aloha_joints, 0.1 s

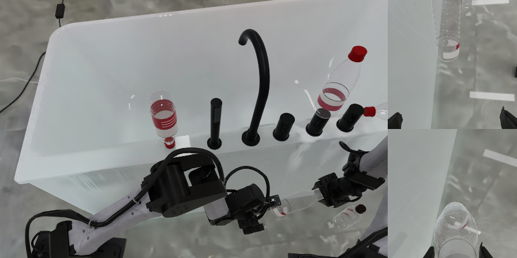R joints -22 148 55 6 -16 41, 301 -375 348, 15 25 -96, -86 -44 -25, 39. L joints -65 155 74 30 -1 11, 218 -152 379, 28 -56 -78, -95 -28 -14, 91. Camera -84 -4 1285, 56 8 -83, 9 -100 -4
[-1.138, 2.712, 1.296, 0.517, -0.011, 0.199, 0.99, -0.376, 2.588, 0.957, 0.104, -0.280, 0.713, 0.42]

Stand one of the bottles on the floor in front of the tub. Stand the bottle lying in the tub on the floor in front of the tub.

[-1.143, 2.715, 1.289, 0.523, -0.014, 0.199, 0.99, -0.375, 2.696, 0.931, 0.263, -0.070, 0.717, 0.31]
